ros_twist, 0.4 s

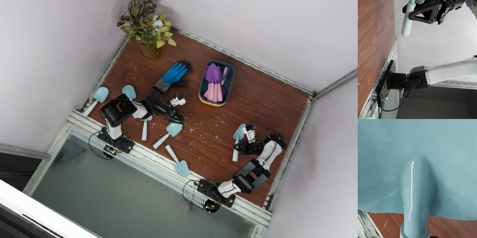R 257 -291 100, -16 65 -74, 41 -64 -65, 20. L 240 23 138, -10 -99 -4, 5 -5 100, 52. Camera -36 -100 1482, 20 10 -97, 46 -89 0

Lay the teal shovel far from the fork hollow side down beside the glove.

right_twist: {linear: {x: 0.010, y: 0.115, z: 0.017}, angular: {x: 0.41, y: 0.12, z: -0.26}}
right_gripper: {position: 0.014}
left_twist: {linear: {x: 0.002, y: -0.001, z: 0.003}, angular: {x: -0.01, y: -0.01, z: 0.02}}
left_gripper: {position: 0.052}
